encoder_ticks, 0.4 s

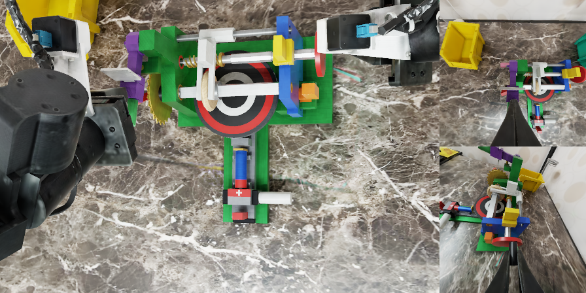R joints 2 127 101 -49 -59 -86, 459 -142 118, 10 86 -50, 98 1 22, 13. L joints -37 102 95 -55 -19 -31, 386 95 203, 57 0 -82, 0 -100 0, 0. Camera 299 -189 692, 7 32 -95, 3 -95 -32
2073,3488,3196,1494,1375,1066,13,1631,3207,3130,1425,1837,1694,0

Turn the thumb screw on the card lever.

2073,3496,3195,1520,1369,1057,0,1631,3207,3130,1425,1837,1694,0
